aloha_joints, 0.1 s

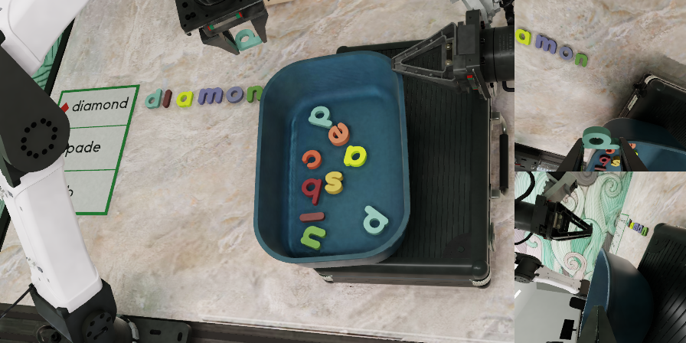R joints 15 115 42 65 -75 68, 320 -48 132, -1 100 -4, 24 -3 -97, 0. L joints -27 117 113 -86 -1 -50, 349 134 163, -1 2 -100, 41 -91 -2, 31. Camera -121 -205 779, 40 40 -83, 17 -92 -36
[-0.463, 2.050, 1.981, -1.509, -0.011, -0.878, 0.33, 0.260, 2.016, 0.735, 1.137, -1.312, 1.193, 0.00]

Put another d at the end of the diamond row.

[-0.423, 2.090, 1.980, -1.466, 0.017, -1.082, 0.29, 0.260, 2.016, 0.735, 1.137, -1.312, 1.193, 0.00]
